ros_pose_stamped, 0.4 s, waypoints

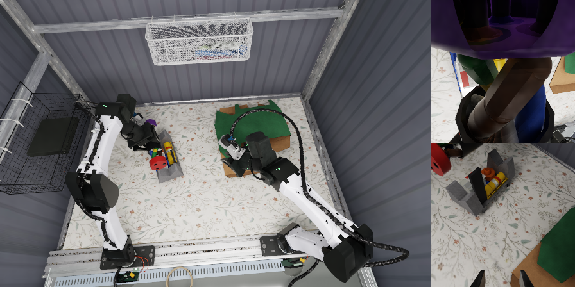R 282 -90 229, 49 64 -60, 79 -61 0, 30. L 384 190 187, 2 -39 -92, 25 -89 38, 58. Camera -87 -37 962, 51 -2 -86, -7 -100 -1
right_pose: {position: {x: 0.2820, y: -0.0902, z: 0.2288}, orientation: {x: -0.802, y: -0.396, z: -0.400, w: 0.198}}
right_gripper: {position: 0.0297}
left_pose: {position: {x: 0.3837, y: 0.1897, z: 0.1874}, orientation: {x: 0.972, y: 0.126, z: -0.014, w: 0.198}}
left_gripper: {position: 0.0578}

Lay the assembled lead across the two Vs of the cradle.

right_pose: {position: {x: 0.2827, y: -0.0911, z: 0.2268}, orientation: {x: -0.807, y: -0.395, z: -0.394, w: 0.191}}
right_gripper: {position: 0.0300}
left_pose: {position: {x: 0.3854, y: 0.1833, z: 0.1961}, orientation: {x: 0.968, y: 0.124, z: -0.009, w: 0.220}}
left_gripper: {position: 0.0166}
